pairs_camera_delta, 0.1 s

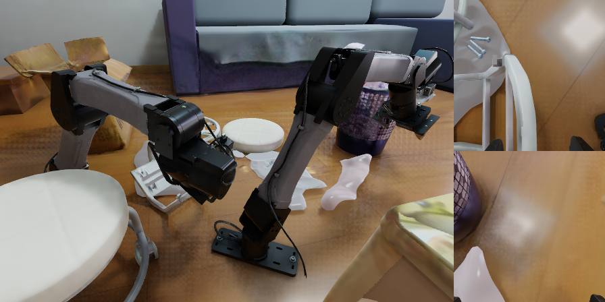R 533 -65 700, 53 51 67, 51 44 -74, 92. L -56 86 569, 17 40 90, 74 55 -38, 49. Camera 488, 0 -86 -50

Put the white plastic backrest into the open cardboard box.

R: grip=+1 | L: position x=+5 y=-3 z=+12 rotation rx=+0.8 ry=-0.1 rz=+1.0 grip=-1
